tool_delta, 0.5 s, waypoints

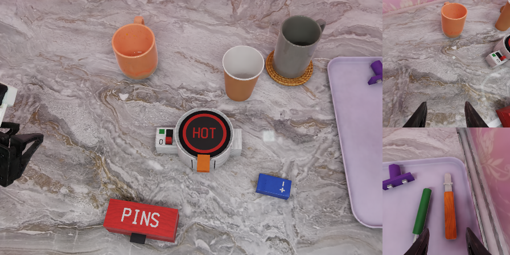R 496 664 359, 7 68 73, 99 0 -10, 46. L -286 559 268, 33 65 68, 90 0 -43, 46. Camera 723, -2 89 45, 100 2 0

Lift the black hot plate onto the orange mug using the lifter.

R506499498501503500499 L500500500500500500499
